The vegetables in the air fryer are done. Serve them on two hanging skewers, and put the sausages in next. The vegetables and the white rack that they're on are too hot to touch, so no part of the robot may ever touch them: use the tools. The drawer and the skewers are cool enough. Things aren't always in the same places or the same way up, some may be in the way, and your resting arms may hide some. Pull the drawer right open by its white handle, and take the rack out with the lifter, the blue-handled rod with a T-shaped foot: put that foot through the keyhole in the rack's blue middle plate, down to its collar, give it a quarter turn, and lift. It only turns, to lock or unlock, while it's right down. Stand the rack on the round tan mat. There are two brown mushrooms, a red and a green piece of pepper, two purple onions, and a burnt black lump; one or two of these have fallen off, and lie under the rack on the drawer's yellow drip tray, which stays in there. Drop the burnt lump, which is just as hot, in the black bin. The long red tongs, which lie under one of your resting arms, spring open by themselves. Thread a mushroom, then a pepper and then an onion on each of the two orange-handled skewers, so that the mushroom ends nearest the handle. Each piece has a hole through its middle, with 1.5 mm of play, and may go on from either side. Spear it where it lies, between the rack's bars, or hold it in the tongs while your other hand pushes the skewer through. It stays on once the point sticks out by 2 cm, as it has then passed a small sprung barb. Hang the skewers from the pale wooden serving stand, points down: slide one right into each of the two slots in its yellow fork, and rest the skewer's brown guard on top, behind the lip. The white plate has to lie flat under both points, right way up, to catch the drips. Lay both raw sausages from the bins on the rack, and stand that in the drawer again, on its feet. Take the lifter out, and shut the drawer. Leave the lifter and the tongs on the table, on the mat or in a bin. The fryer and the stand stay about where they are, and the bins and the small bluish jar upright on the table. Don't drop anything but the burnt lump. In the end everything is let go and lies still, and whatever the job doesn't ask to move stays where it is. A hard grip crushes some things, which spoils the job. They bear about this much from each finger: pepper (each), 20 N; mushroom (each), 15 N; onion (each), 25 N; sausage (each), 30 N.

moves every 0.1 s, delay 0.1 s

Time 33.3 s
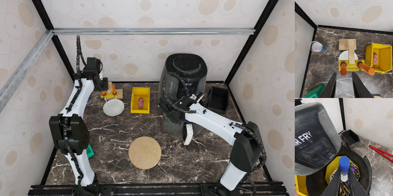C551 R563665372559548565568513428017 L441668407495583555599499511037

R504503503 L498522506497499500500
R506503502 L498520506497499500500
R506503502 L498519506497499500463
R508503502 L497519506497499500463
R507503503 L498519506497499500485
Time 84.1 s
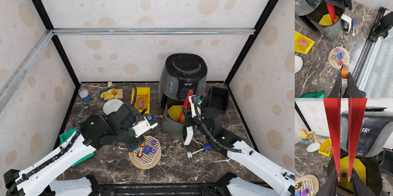C551 R552662366470536588595500532031 L498653322550583526547499411015

R496501500 L476502494501497500490
R495498500 L486516495499498501490
R495498500 L493519496498500502490
R495498500 L498509500
R496498500 L502498501
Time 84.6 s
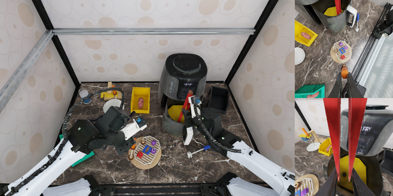C551 R552662366469535588594500533031 L491657321547584527550499413015

R497499501 L503495501
R499500501 L502496500
L502496500
L501497500
L501498500
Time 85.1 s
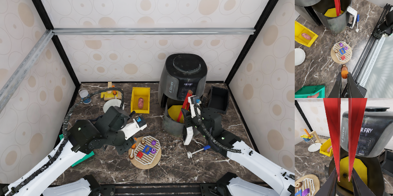C551 R551662366468535588594500534031 L491656321549583528550500413015

L501498499
hold
hold
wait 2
R497499508502499501500 L494499511501495499490
R495497516503499502500 L489499521503490498490
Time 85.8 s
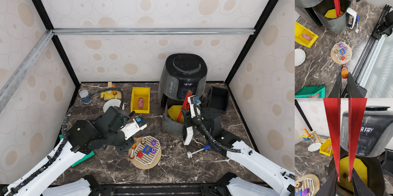C551 R550662366467535588594500535031 L491656321549582528550500413015

R495500520504499502500 L477499540505482497490
R497500520504500502500 L468501552506476497490
R498502513504500502500 L459503562506471497490
R500508508503501502500 L456504566507469497490
R501511503 L454505568507467497490
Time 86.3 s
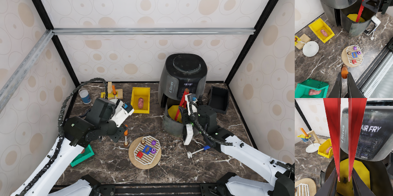C551 R549666372467533588594500535031 L477656341539578549576502435015

R502514501501501500500 L453506570507466497490
R502512501 L451505570507464497490
R503510501501501500500 L449504571507463496490
R503507501 L447504569507462496490
R503505501500501500500 L446503568507462496490
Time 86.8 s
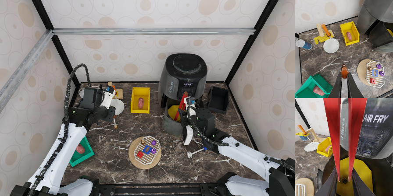C551 R549672372467534588594500535031 L458661366516575564597501474015

R502502501 L451499564508466497490
R502502501 L456494561509469498490
R503502501499501500492 L468491552508478499490
R503502500499501500492 L477492544507485500490
R503502500499501500483 L484494536505491500490
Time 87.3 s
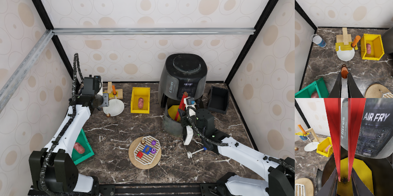C551 R549672372467534588594500535025 L445665387497573568600500505015

R502502500499501500484 L488497532504494500490
R502502500499500500485 L490496522503495501490
R502502500499500500492 L492495514502496501490
R501502500499500499492 L493493508502496501490
R500503499499500499492 L493492507503496501490
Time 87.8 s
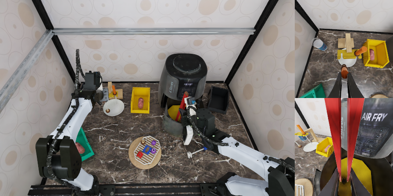C551 R550672373468534588594500534023 L443666393496573569600499507015

R501498495 L493495506502496501490
R503494491 L493496505502496501490
R504485491497500498490 L494496505502497501490
R504477492495500496490 L495497504
R501458497495500497490 L497498503
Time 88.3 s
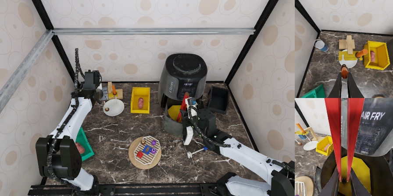C551 R551671370468538587594499534023 L442665394493572569600500510015

R500442501496500497490 L499499502
R500432499
R502431496498500499490
R503436495499500499490
R504439496500500498490
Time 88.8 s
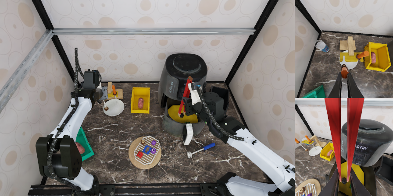C551 R550642372468536588594500534023 L442664395492571570599500510015

R523452503502505497490
R541463508504509496490
R562475512505514495490
R570474513507515495490
R571472515509513497490
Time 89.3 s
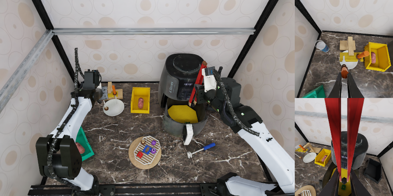C551 R568631378483535592598495520023 L442664395492571570599500510015

R569471518511512498490
R560479523511509499490
R551486529511507499490
R542501538508504500490
R540513542506503501490
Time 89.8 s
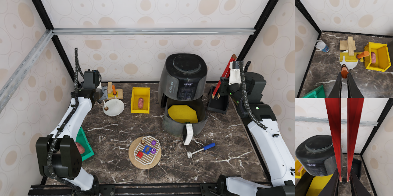C551 R597629387503529596600494499023 L442664395492571570599500510015

R539524546504502502490
R539530548503501502490
R538531550503501502490
R538532550503501502490
R531524542505501501490
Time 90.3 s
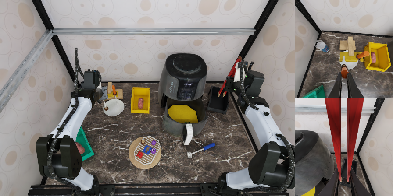C551 R615650406508536593600498492023 L442664395492571570599500510015

R526513536508501500490
R514504524511500499490
R507503516512499498490
R501515508507499499490
R499531503502499500490
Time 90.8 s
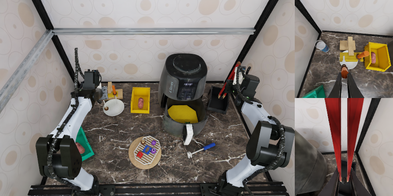C551 R622663413509534593600499490023 L442664395492571570599500510015

R500524503
R500510503
R500494504504499499490
R500488504505499499490
R500490503504499499490
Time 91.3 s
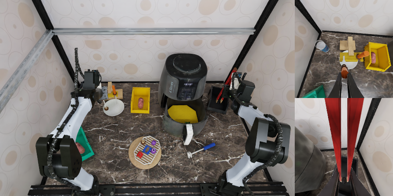C551 R622671413509537592600500491023 L442664395492571570599500510015

R500491503504500499490
R500492502503500500490
R500494502
R500497501
R500497501
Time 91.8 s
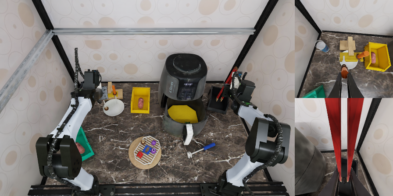C551 R622669414509535593600499491023 L442664395493571570599500510015

R500498500
hold
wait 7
R500498500500500499514 L499501505
R500498500500500499508 L499502510499500499490
R500498501501500499505 L497502514
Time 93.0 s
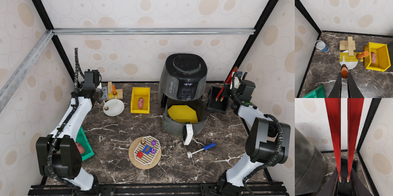C551 R622669414509534593600500491034 L442665396493571570599500510015

R500497501 L496503516
R499487498504499498500 L495503514
R498479494507499498500 L495502515
R497475490507499498500 L496501515
R496474485507499498500 L495502515
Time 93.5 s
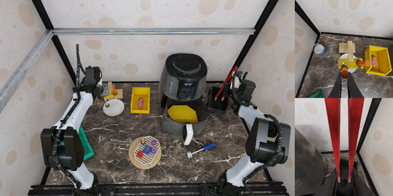C551 R621666414509531595600499491032 L441665403493571570599499511015

R497479487501499499492 L497501515
R498487491494499501492 L497502514
R497489496489498502483 L497501510
R495485499487496503484 L498501505
R485482492487488502487 L498502504501500501490
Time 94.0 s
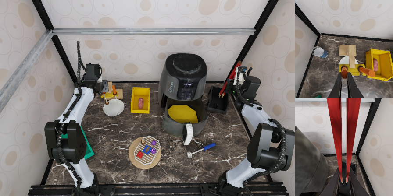C551 R621655413507531595600500493012 L440666407493572569599500511015

R474485484486481501491 L498505505
R459484468485470501491 L498510504
R447474455486461501495 L499514503
R439462446491456500495 L499514502
R435458441494453501495 L499510501501501500490
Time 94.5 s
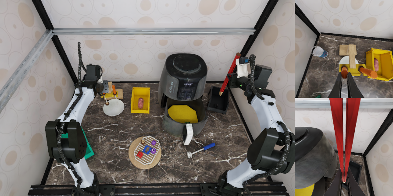C551 R610640406477539589597500525012 L440669407493573568599500511015

R433470439496453501490 L499505501
R434483440496454502490 L499503501
R434499438495456504490 L498503501501500501518
R433505436496456505490 L498503501501500501518
R432508436498456506490 L499505499499500501515
